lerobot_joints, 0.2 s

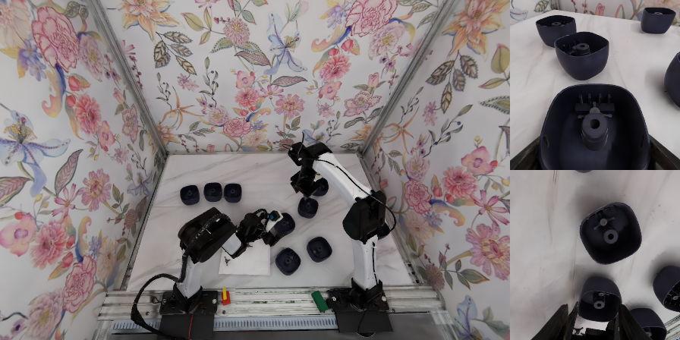R joints 26 122 120 -88 2 76, 362 -130 160, 0 -3 -100, -76 -64 1, 46. L joints -44 114 32 60 19 7, 275 -38 48, 40 -84 -36, -90 -43 0, 83. Camera -126 75 910, 64 -1 -77, -2 -100 0
{"right_j1.pos": 26.1, "right_j2.pos": 122.0, "right_j3.pos": 119.5, "right_j4.pos": -88.5, "right_j5.pos": 1.7, "right_j6.pos": 75.6, "right_grip.pos": 48, "left_j1.pos": -43.9, "left_j2.pos": 114.0, "left_j3.pos": 31.6, "left_j4.pos": 59.8, "left_j5.pos": 19.2, "left_j6.pos": 6.8, "left_grip.pos": 86}

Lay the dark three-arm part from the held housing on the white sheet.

{"right_j1.pos": 29.8, "right_j2.pos": 120.8, "right_j3.pos": 120.8, "right_j4.pos": -90.8, "right_j5.pos": 1.6, "right_j6.pos": 79.9, "right_grip.pos": 48, "left_j1.pos": -44.4, "left_j2.pos": 107.9, "left_j3.pos": 32.4, "left_j4.pos": 51.0, "left_j5.pos": 16.5, "left_j6.pos": 5.7, "left_grip.pos": 76}
